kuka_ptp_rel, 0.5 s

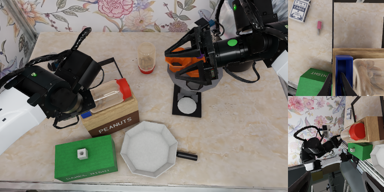R joints 15 96 99 -60 -65 37, 312 -60 332, -1 94 -35, 1 -35 -94, 88. L joints -30 82 76 -70 -20 -53, 276 211 188, 39 20 -90, 44 -90 -1, 17. Camera 3 -1 710, 51 3 -86, 3 -100 -2

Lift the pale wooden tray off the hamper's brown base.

R: GRIP(88.1)
L: PTP_REL {A1 0.00, A2 -0.22, A3 -0.25, A4 0.19, A5 -0.11, A6 0.00}
L: GRIP(0.0)
